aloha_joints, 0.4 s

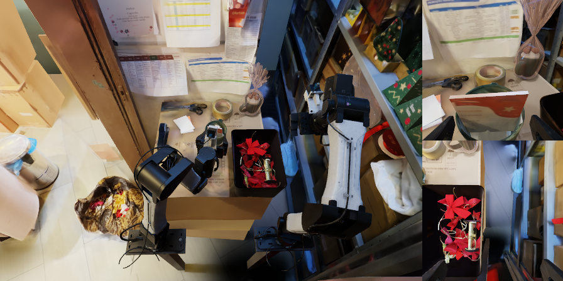R joints -13 77 98 -84 -5 -12, 277 -279 308, 46 -1 -89, 0 -100 1, 95. L joints -40 107 30 70 -26 -2, 383 10 126, 97 -23 -11, -23 -97 -2, 79. Camera -172 39 921, 55 -1 -83, -2 -100 0
[-0.693, 1.866, 0.527, 1.217, -0.456, -0.038, 0.84, -0.226, 1.349, 1.711, -1.463, -0.093, -0.213, 1.00]

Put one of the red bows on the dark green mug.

[-0.693, 1.857, 0.534, 1.209, -0.465, -0.041, 0.84, -0.226, 1.349, 1.711, -1.463, -0.093, -0.213, 1.00]
